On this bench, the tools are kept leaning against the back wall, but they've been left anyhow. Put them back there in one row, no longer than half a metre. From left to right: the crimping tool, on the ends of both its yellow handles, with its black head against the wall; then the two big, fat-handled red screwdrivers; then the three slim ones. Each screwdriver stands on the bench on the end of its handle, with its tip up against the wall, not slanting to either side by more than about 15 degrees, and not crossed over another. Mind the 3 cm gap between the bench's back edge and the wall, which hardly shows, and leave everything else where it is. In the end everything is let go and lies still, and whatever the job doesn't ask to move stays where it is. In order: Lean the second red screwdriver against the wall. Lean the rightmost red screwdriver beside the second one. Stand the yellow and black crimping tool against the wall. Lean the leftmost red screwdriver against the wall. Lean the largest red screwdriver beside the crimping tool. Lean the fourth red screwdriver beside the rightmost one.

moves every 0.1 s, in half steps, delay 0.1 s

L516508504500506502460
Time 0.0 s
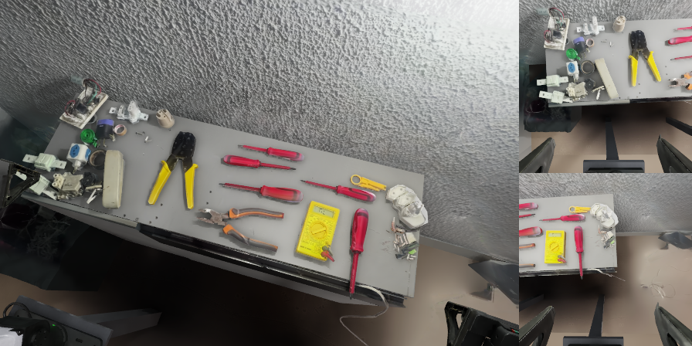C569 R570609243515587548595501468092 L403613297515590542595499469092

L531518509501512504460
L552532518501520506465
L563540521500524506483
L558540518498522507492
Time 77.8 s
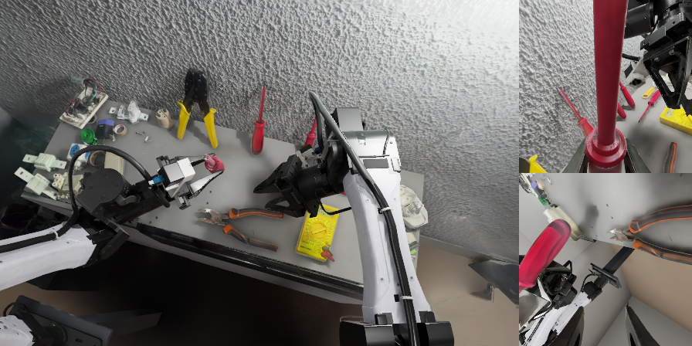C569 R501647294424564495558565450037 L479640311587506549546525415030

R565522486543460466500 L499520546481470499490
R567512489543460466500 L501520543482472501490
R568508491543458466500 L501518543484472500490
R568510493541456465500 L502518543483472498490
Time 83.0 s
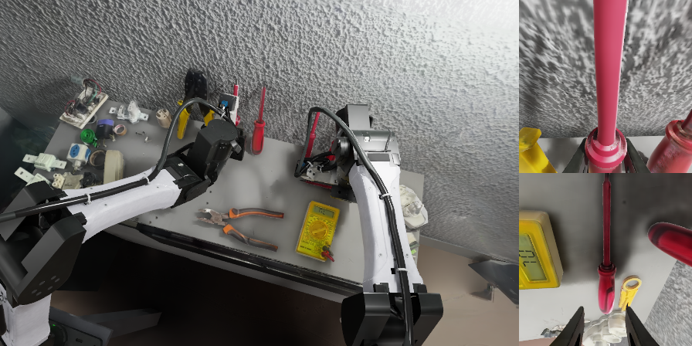C569 R550674309520598508526487596036 L484669349525549584596500472030

L500506498
L500506498
L500506498
L500506498
L500506498
L500506498
R502514501 L500506498498500500524
R505530503500502498500 L500504498498500500524
R504532499 L500504498498500500519
R505538495 L500486500
R505542495 L500476502
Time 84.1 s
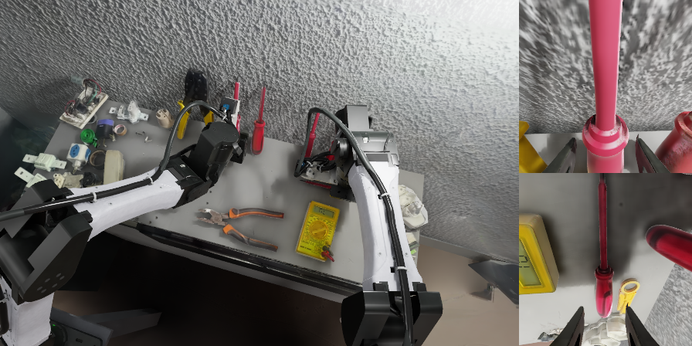C569 R550675310520597509526486595036 L483672349524552582596501471052

R507546494 L500478502
R508544492494502500500 L500478502
R508540492 L500478502
R508542490494502500500 L500478502
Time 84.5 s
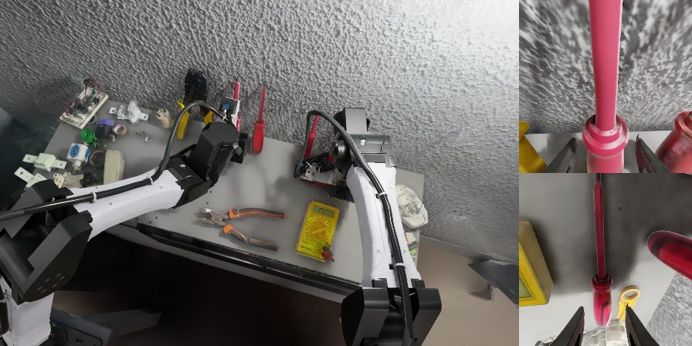C569 R550678311520597510526485595036 L483672349524552582596501471052

R510542489494502500500 L500480502
R510544489494502500500 L500478502
R510538491494502500500 L500482502
R510532489494502500500 L500488502
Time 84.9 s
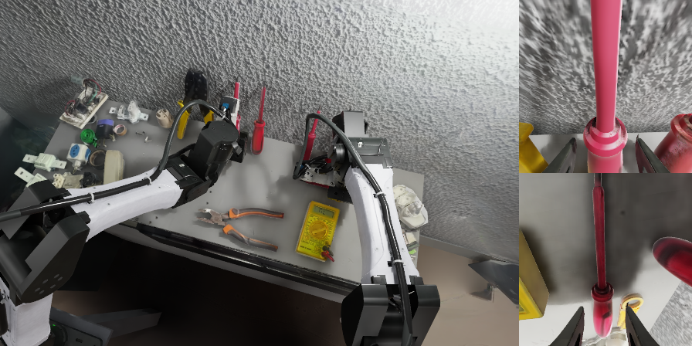C569 R550681311520597510526485595036 L484671349525551583596500471052

R508528490494502500500
R508528490494502500500
R508528490494502500500
R508528490494502500500
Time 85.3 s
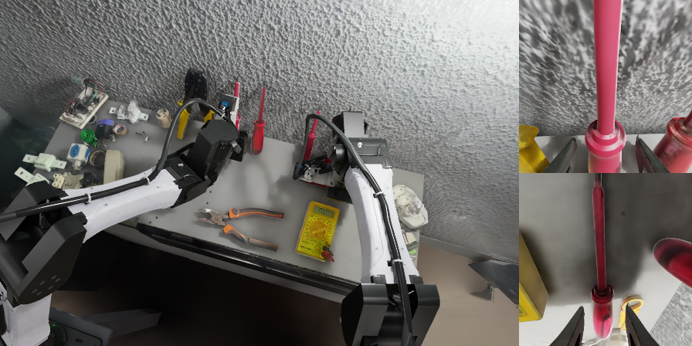C569 R550681311520597509526485595036 L484670349525550583596500471052

R506524490
R504516493496502499464
R505506497500500500464
R506502499500500500479
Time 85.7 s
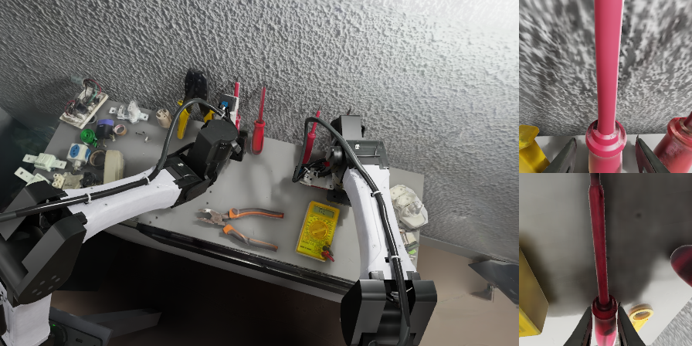C569 R550684310521598507526487596022 L483670349525550583596500471052

R503502497500500500479
R504500499500502500479
R503502497
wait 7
R503484497 L497494486
R501466498 L493488473
R500442500503504503490 L479474450499500502500
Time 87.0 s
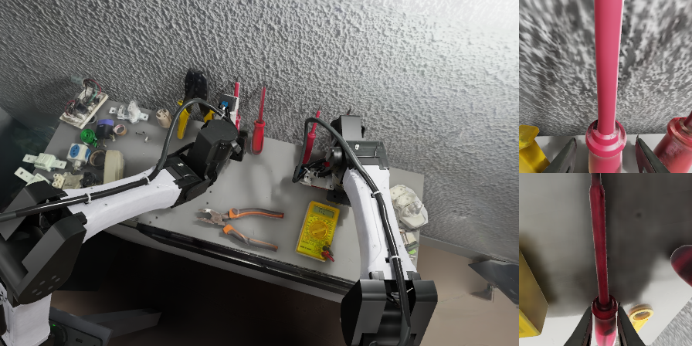C569 R550684309521598506526488596021 L483669349525550583596500471052

R495420512512508505490 L466466432495500503500
R494424516516510504490 L472472437
R483434515519516510490 L466470445493500504500
R476438510524522515490 L448476449487500507500
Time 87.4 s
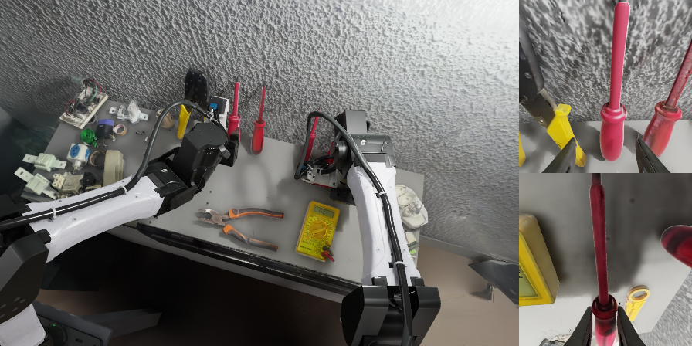C569 R551679308521598505529489595021 L479662342525551582596500471052

R469432508527524516490 L438474450485500508500
R465420507529526517490 L436464458487500505500
R462412512532528519490 L430464468485500506500
R460416512532528521490 L427472471485500506500
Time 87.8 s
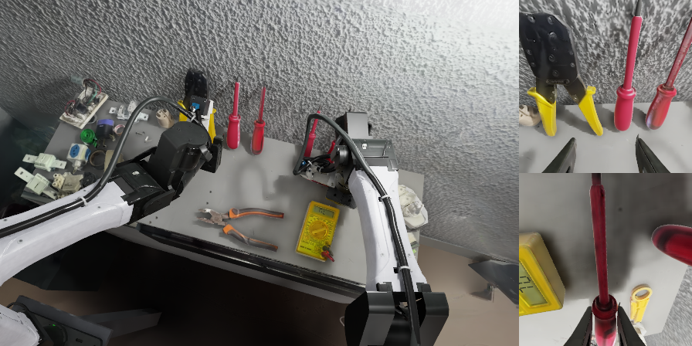C569 R549677308516598510541484590021 L470654335523558578596502471052

R452420514534532522490 L436480475485502506500
R442422517537534526490 L442486475487504507500
R435422520538536528490 L447490478487506507500
R432422523538536530490 L448488480488506509500
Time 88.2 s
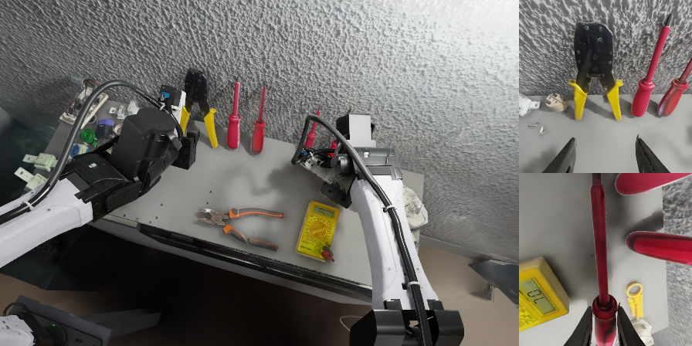C569 R544673310510597522556476579021 L458647332520564574596501473052

R433424527538538530490 L448484482488506509500
R436428526537538532490 L451478485489506507500
R436432526537538532490 L454468491493506504500
R438432526537538532490 L457460494495506503500
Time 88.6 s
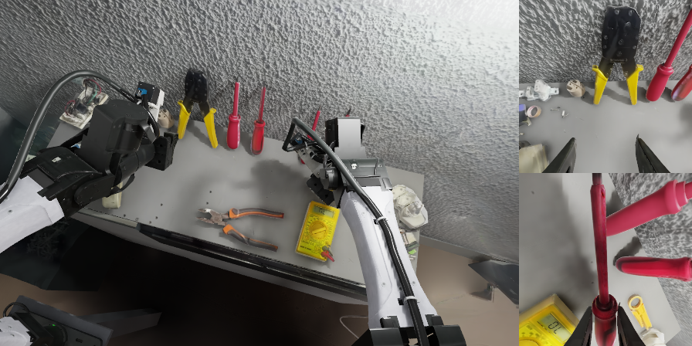C569 R537670315505593538572471562021 L448644329517571568596504473052

R438432526537538532490 L457458494495506503500
R438432526537538532490 L457460494495508503500
R442434525537538532490 L455462495495508503500
R446434524536538530490 L455462495493508506500
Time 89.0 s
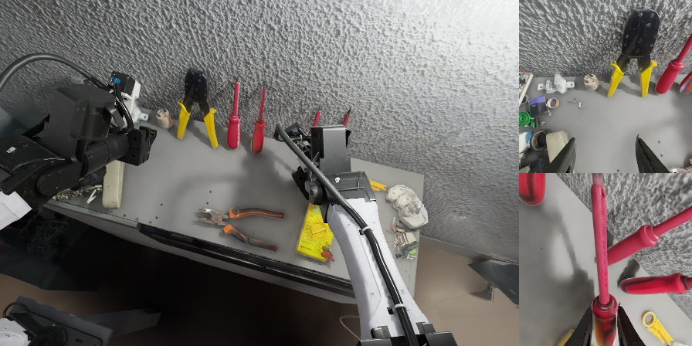C569 R529669320501585552586473543021 L439638328515575565596504473052

R451436525536540530490 L458462496493508506500
R455436526538540530490 L458462496495508505500
R459436527538542530490 L458464496495508503500
R463438526536542530490 L458466496495508503500
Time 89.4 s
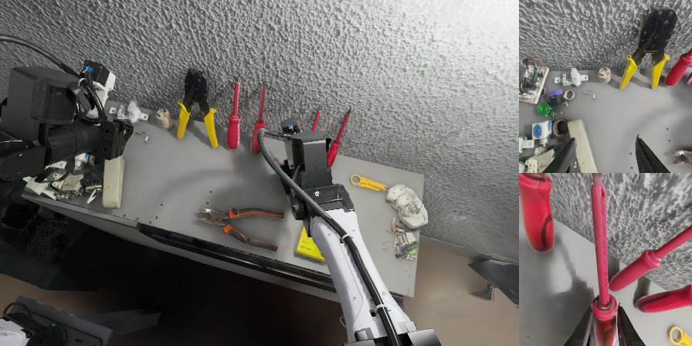C569 R521669324501576566595479523021 L429632327513579560596505472052

R467438531536542530490 L465468499495508503500
R469444534536542530490 L468472498495508503500
R475458539534542529490 L473476499497508503500
R481480540530542530490 L475480500497508503500
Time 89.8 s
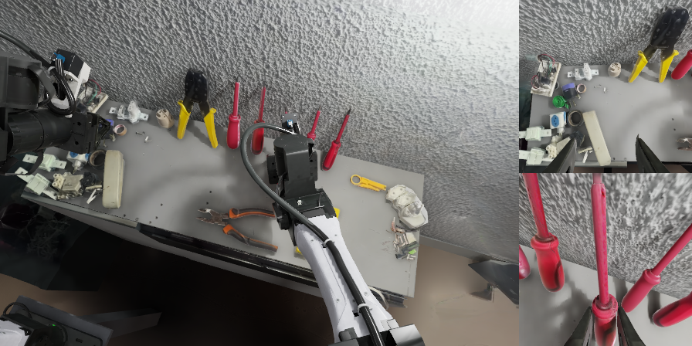C569 R516663330505562578600491501021 L422627326512581557596505472052

R491510537520534522490 L484488500497508503500
R496516534512524516490 L490492500497508503500
R498500533513516511490 L494498501497506503500
R495476536517510508490 L497502503497506503500
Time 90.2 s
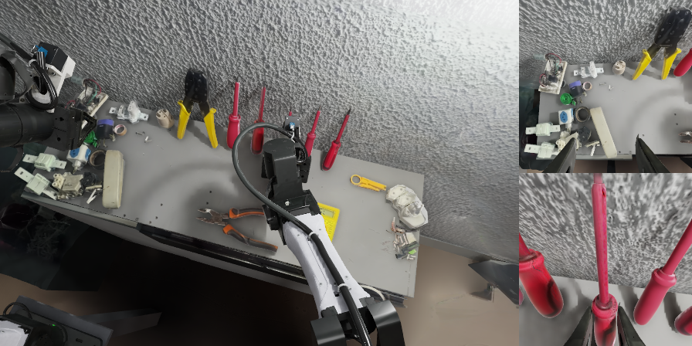C569 R515669334512557581599500486021 L418623325512582556596506471052

R493480529512508505490 L499506504499506502500
R494484524507506504490 L501510504497504503500
R493490522507504504490 L499510502497504503500
R495494522505502503490 L499508502497504503500
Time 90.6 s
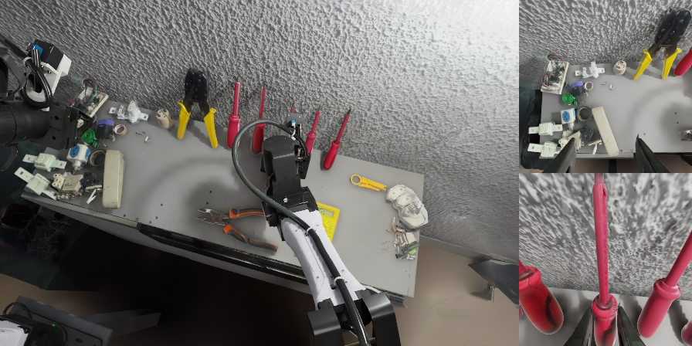C569 R516669337513554583599502483021 L417622325512582555595506470052

R495500522 L497508503497504503500
R493504520 L499508504
R491504515 L501508504
R493504512 L503510503
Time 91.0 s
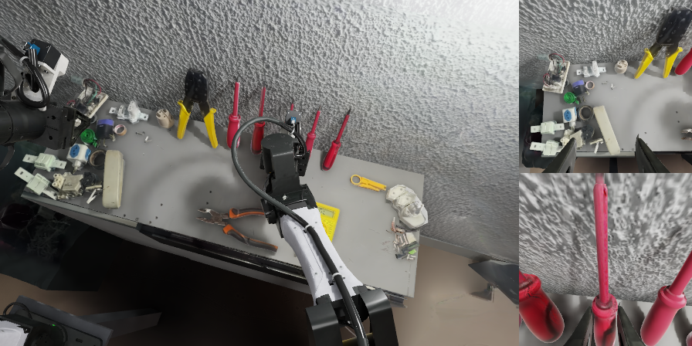C569 R515669339513553584598503483021 L416622325512583555595506470052

R492504510 L503512503
R492504510 L503512503
R492504508 L503512503
R492504508 L503512503
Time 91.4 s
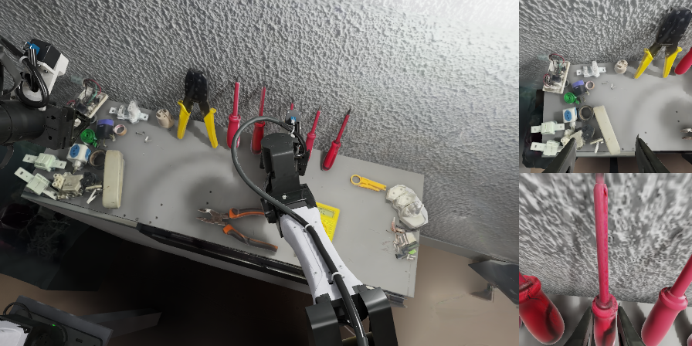C569 R515669339513553584598503482021 L416622325512582555595506470052

R493504506 L501512504
R495504503 L501510504
R494504501 L500506502
R496504499
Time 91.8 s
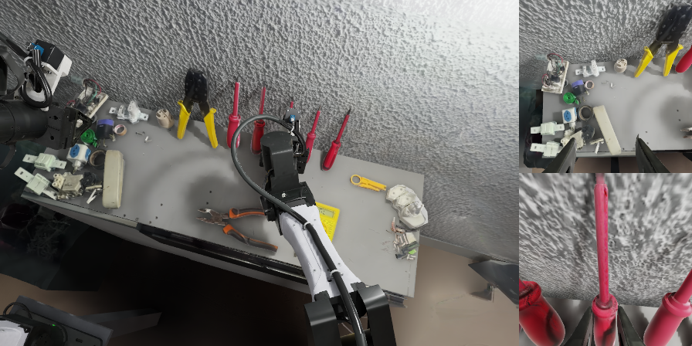C569 R515669340513552584598503482021 L416623326512583554595507469052

R498504499
hold
R500504498500500502530
R500504498500500502530
R500502498500500500522
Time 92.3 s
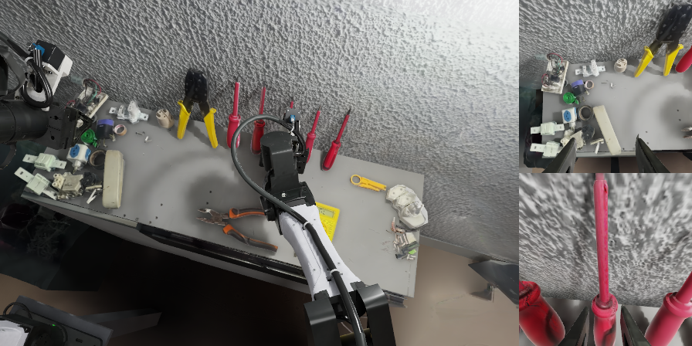C569 R515671340513553584598504482038 L416623326512583554595507469052

R502484500
R502476501
R502476500
R499470486
R497462470
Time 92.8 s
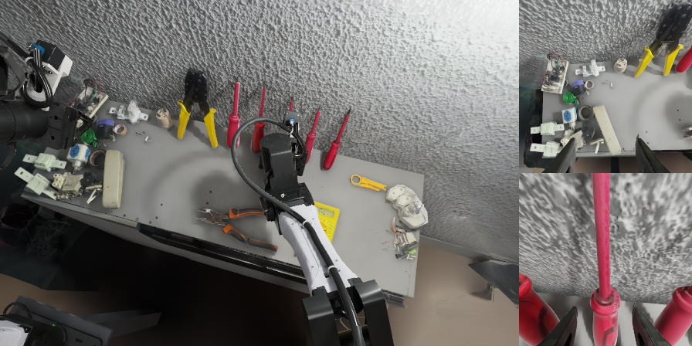C569 R515674340513555583598504482049 L416623326512583554595507469052

R503436448502502500500
R506406433504502501500
R528384423502504501500
R548382420497506503500
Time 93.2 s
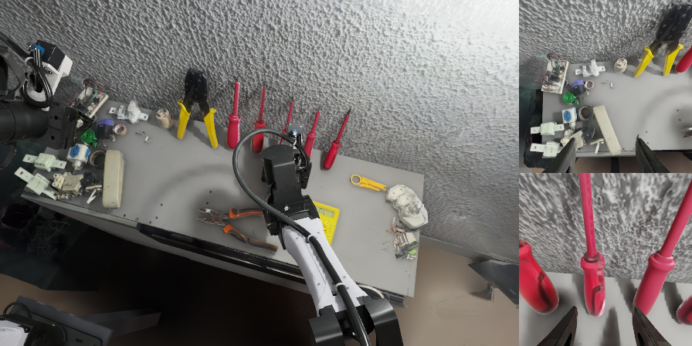C569 R516670330513558580598502482049 L416623326512583554595507469052

R569392421494506501500
R580402424492506502500
R588410424492506502500
R583412428492504502500
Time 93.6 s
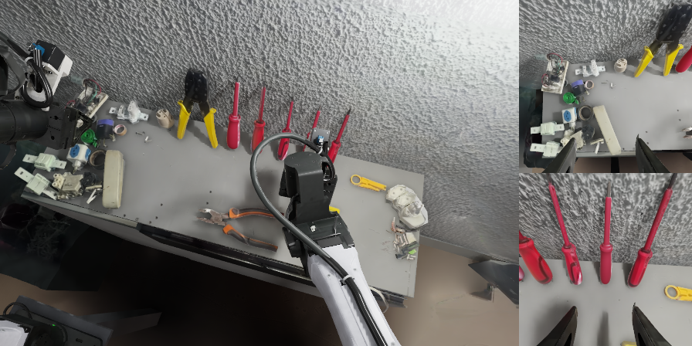C569 R527656315516564575598501478049 L416623326512583554595507469052

R571420437494500501500
R561428446494498501500
R553440450494496500500
R532456469
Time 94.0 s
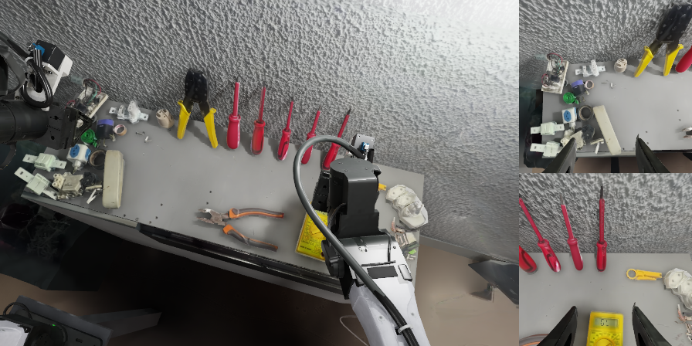C569 R540645304518570569597501474049 L416623326512583554595507469052

R532448473500496498500
R541442465498496499500
R556428459500498498500
R541422482508496498500
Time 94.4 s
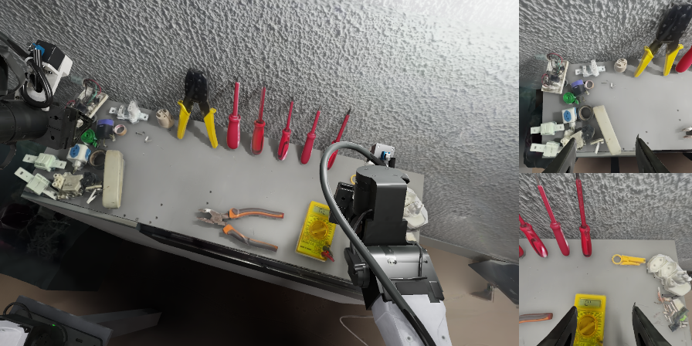C569 R547644296518576563596499474049 L416623326512583554595507469052

R534418481510496498500
R539424474504494499500
R552422462500496498500
R538426480507496496500
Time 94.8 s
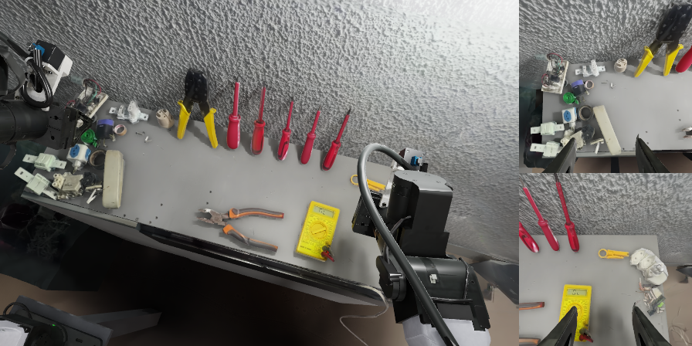C569 R555638290518578559596498472049 L416623326512583554595507469052

R536424479507496496500
R540428469503494497500
R551426465501496498500
R536430479507496496500
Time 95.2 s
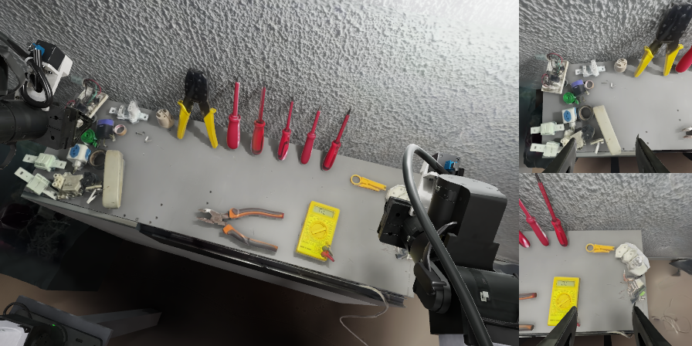C569 R562632285519581556596498471049 L416623326512583554595507469052

R525434485507494496500
R522444482505494497500
R527446483505494497500
R523450486505494497500
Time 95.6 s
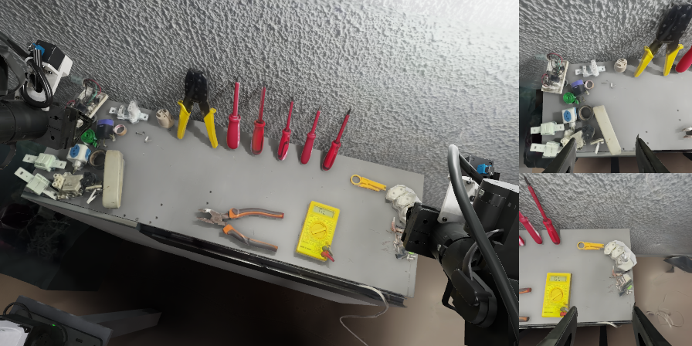C569 R568626281519582554595497470049 L416623326512583554595507469052

R516452488507494496500
R509460494507494496500
R507462494505494497500
R509458494507496496500
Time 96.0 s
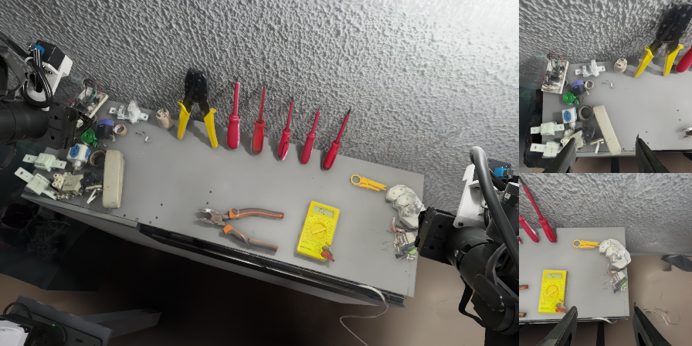C569 R570624278519582553596497471049 L416623326512583554595507469052

R513458495507496496500
R514462490505496497500
R512462491505496497500
R507466496505496497500
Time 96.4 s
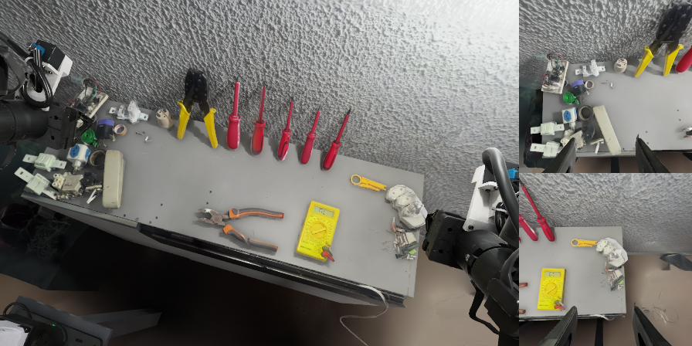C569 R572622277519583553596497471049 L416623326512583554595507469052

R504470499505496497500
R502472501507496496500
R502476501505496497500
R502476501505496497500
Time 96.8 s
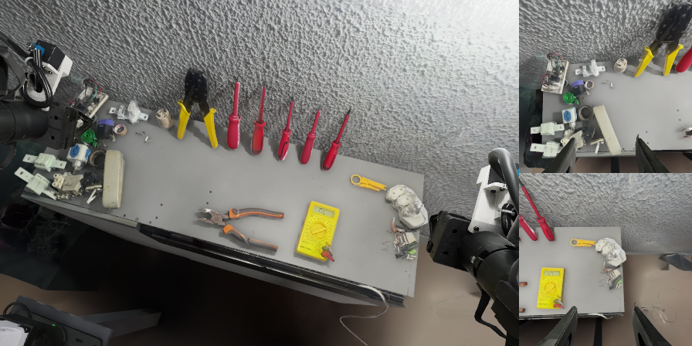C569 R573621276519583553596496471049 L416623326512583554595507469052

R502476501505496497500
R500480502506498499500
R500488500
R500492498
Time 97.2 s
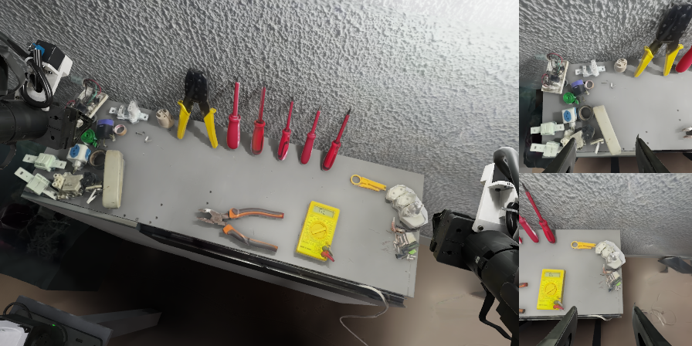C569 R573619277519582555596496472049 L416623326512583554595507469052

R500492498
R500492498
R500494500
R500496500
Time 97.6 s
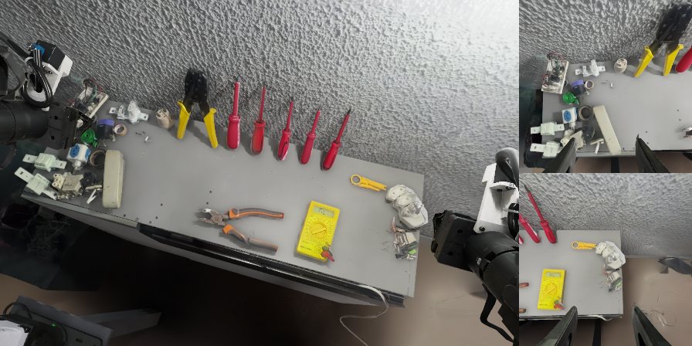C569 R573619277519581555596496472049 L416623326512583554595507469052

hold
hold
hold
hold
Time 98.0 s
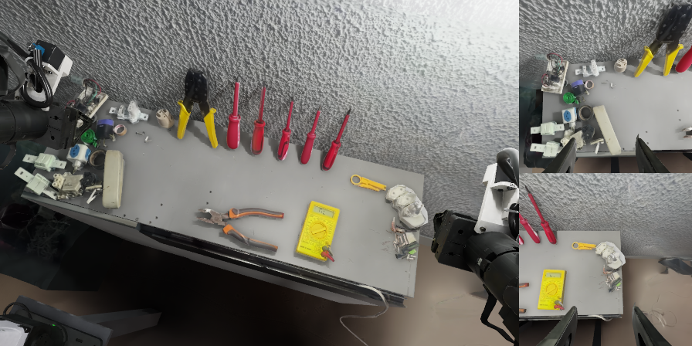C569 R573618277519581555596496472049 L416623326512583554595507469052

hold
hold
hold
hold
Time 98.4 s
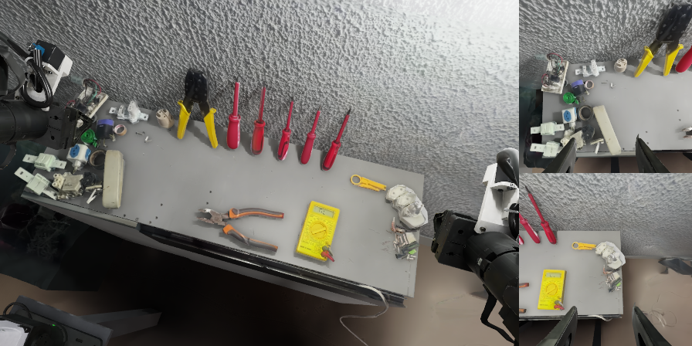C569 R573618277519581555596496472049 L416623326512583554595507469052

hold
hold
hold
hold
